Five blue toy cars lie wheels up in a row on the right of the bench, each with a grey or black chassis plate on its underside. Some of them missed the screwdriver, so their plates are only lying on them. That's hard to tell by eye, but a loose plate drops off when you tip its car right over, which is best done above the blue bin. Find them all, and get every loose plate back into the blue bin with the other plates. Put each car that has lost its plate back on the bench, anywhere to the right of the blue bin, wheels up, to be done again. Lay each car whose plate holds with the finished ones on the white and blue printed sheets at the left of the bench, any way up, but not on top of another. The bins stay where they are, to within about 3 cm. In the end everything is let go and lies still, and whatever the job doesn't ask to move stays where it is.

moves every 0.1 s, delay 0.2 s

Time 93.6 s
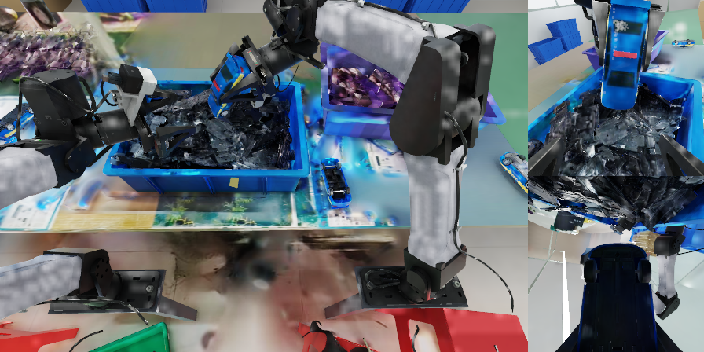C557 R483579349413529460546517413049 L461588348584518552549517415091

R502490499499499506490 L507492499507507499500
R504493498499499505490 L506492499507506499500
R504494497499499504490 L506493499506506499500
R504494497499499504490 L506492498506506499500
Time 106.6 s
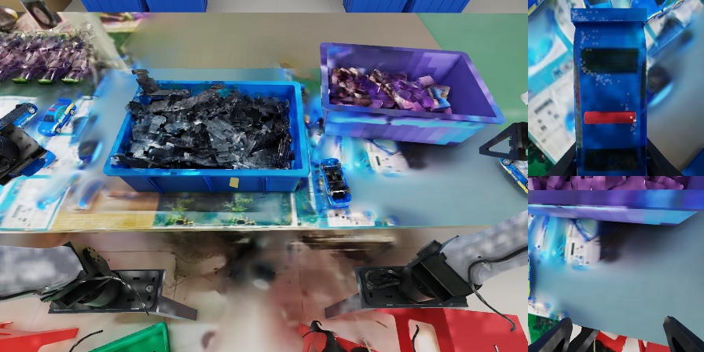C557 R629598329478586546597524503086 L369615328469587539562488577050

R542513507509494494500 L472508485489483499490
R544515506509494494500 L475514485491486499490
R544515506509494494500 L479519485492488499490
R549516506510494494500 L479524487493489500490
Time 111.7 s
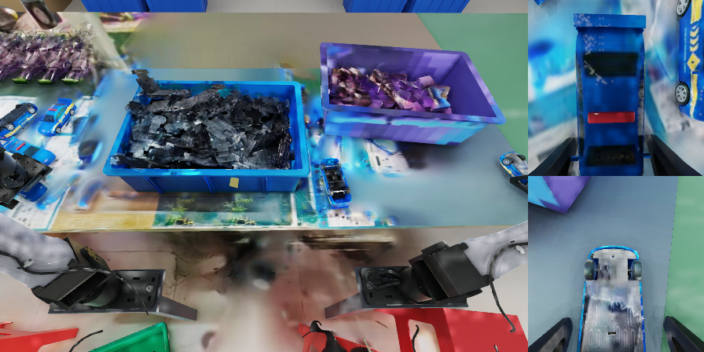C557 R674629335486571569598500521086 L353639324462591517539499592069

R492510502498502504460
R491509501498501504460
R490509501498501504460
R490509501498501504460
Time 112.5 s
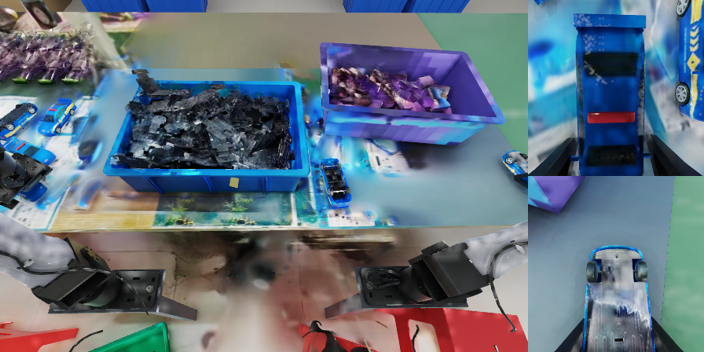C557 R675630336487571570598499520050 L353639324463591517539499592069

R486438498498501503490 L509442498
R484437497 L509457497
R481447496498501503490 L509474495
R480458495498501504490 L509482494
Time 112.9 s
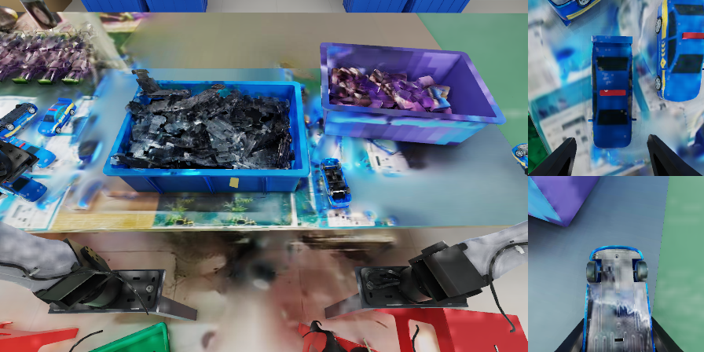C557 R675620336486571569598499520050 L355625323461590518539498592069

R481470495498501504490 L506481497
R483472496498501504490 L504481500
R486471497498501502490 L502481501
R487469497 L501482502502500503500
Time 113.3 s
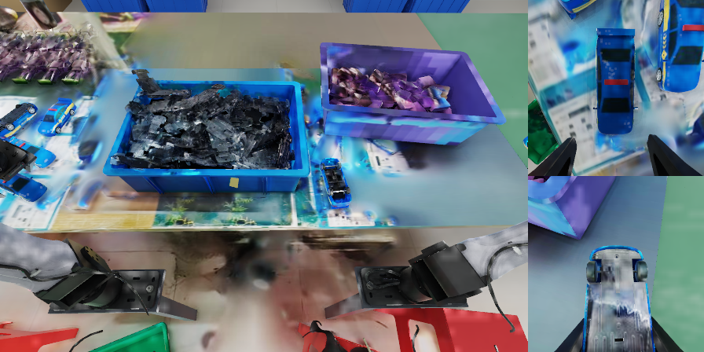C557 R673612335485571569598501520050 L357623321464592515539500592069

R488469497 L500482503502500503500
R487470497 L500482503503500503500
R488471497 L500482503503501503500
R487472496 L500483503503501503500
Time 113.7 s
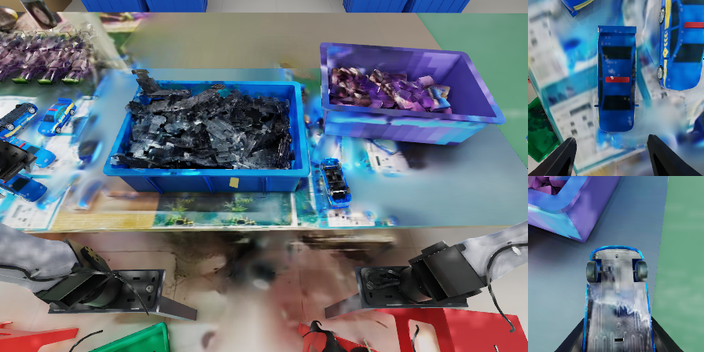C557 R672609335485571569598502520050 L357623321465592515538500592069

R488475497 L501483503503501503500
R489477497 L501483503503500503500
R490479498 L500483503503500503500
R491480498 L500483503503501503500
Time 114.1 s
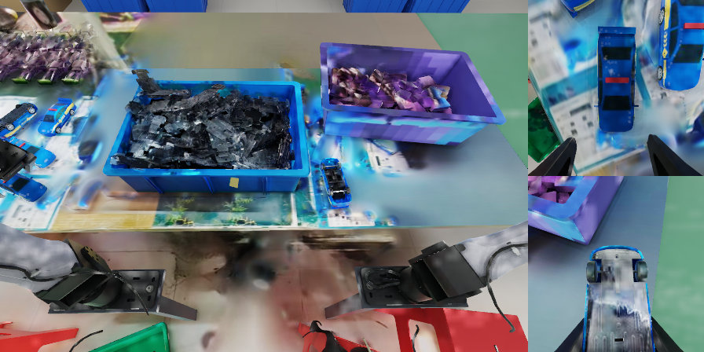C557 R671607335485571569598502520050 L357623321465592515538500592069

R491481498 L501483503503501503500
R491481498 L500483503503501503500
R491481498 L500483503503501503500
R491481498 L500483503503501503500
R491481498 L501483503503500503500
R491481498 L501484503503500503500
R491481498 L500485503502500502500
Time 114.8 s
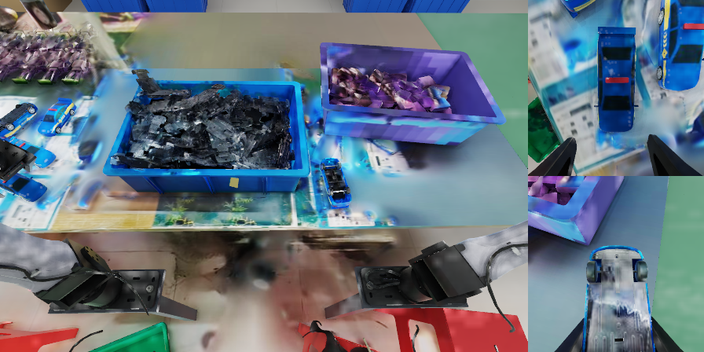C557 R671606335484571569598502520050 L357623321464592515538500592069

R492483498 L500489503
R494489499 L500490502
R496497500 L501492502
R498504500 L501492502
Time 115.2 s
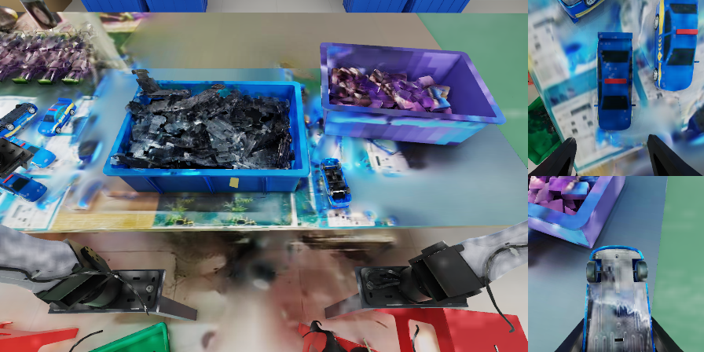C557 R670601334486571569598501519050 L357621321463592516539499592069

R499504500 L501492502
R499504501 L500492502
R499504501 L500492502
R499504501 L500492502
R499504501 L500492502
R499504500 L500492502
R499504500 L500492502
R500504500 L501494501
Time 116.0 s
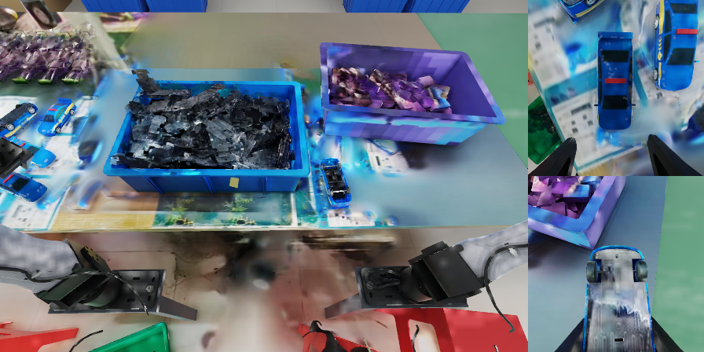C557 R669600334486571569598502519050 L357620321464592516538499592069

R500504500 L501495500
R500504500 L500497500
R500504500 L500498500
R500503500 L500498500
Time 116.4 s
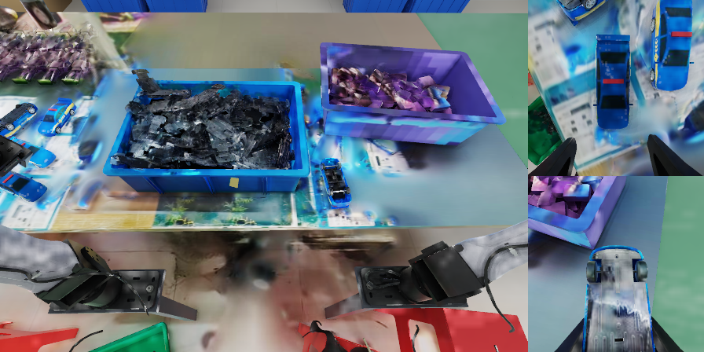C557 R669601334486571568598502519050 L357619322463592516539499592069

R485502501498501502490 L505495503503504502523
R470501501497501503490 L510492506505507502523
R457499501496501503490 L515491509506510502512
R468496502 L515497508505510501500
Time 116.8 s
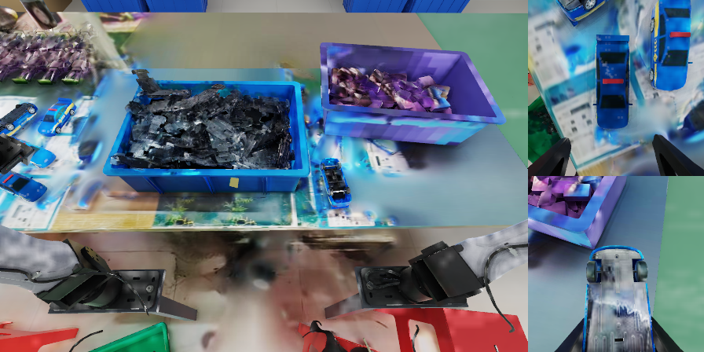C557 R667601334484572568598504519050 L357618322462591517539498592085

R472496503498502498490 L518501509505513500500
R471500502497503499490 L520501512506515500500
R464503502496503500490 L521497515509516501500
R473501502497502499490 L516496516509514501500
